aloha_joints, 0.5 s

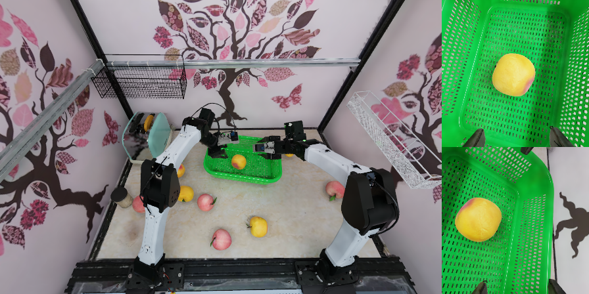R joints 11 106 80 -20 -31 -82, 464 -122 164, 48 62 -62, 77 3 63, 54. L joints -21 130 124 -62 30 65, 454 41 158, 13 -59 -80, -99 -3 -13, 54. Camera -61 67 795, 65 -1 -76, -2 -100 0
[-0.360, 2.266, 2.162, -1.089, 0.531, 1.130, 0.57, 0.200, 1.852, 1.388, -0.354, -0.541, -1.430, 0.57]

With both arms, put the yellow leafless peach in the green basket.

[-0.361, 2.281, 2.171, -1.097, 0.496, 1.133, 0.58, 0.200, 1.859, 1.389, -0.362, -0.499, -1.429, 0.57]
